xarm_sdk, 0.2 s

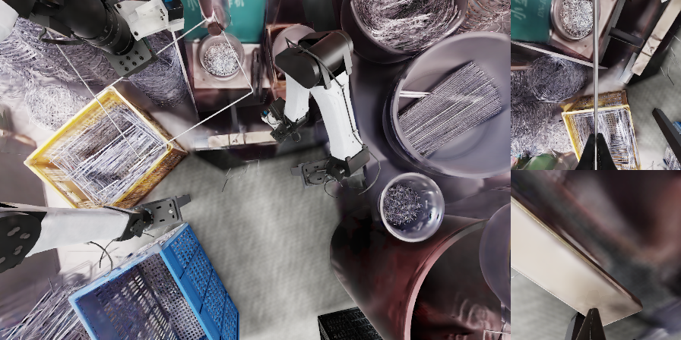R 199 -229 164, 3 1 -100, 55 -83 1, 0. L 341 117 603, 25 -9 -96, -94 -27 -22, 4. Camera 59 -12 974, 0 -8 -100, -25 -97 8
right.set_servo_cartesian([199.5, -229.0, 163.5, 179.6, -2.0, 33.6])
right.set_gripper_position(0)
left.set_servo_cartesian([341.2, 117.4, 603.3, -167.2, -8.8, -75.7])
left.set_gripper_position(36)

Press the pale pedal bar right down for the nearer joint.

right.set_servo_cartesian([193.8, -230.8, 155.6, 179.9, -1.2, 33.3])
left.set_servo_cartesian([339.3, 114.4, 609.3, -167.6, -11.9, -77.1])
left.set_gripper_position(0)
